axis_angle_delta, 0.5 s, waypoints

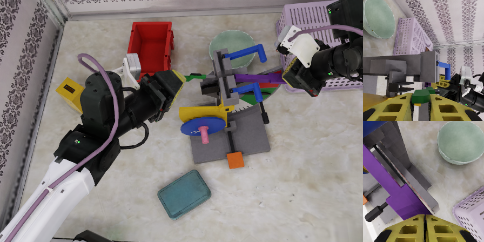R 393 -112 207, 29 54 -79, 88 -48 -1, 0. L 340 115 271, 69 -64 -33, 9 -37 93, 13. Camera -2 15 853, 40 14 -91, 6 -99 -13

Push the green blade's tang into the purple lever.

right position: -1.5 -0.4 -2.5; rotation: -0.51 0.86 0.04 5.1
left position: 0.6 -1.6 -0.4; rotation: -0.28 -0.47 0.84 2.8; gripper: 0.0
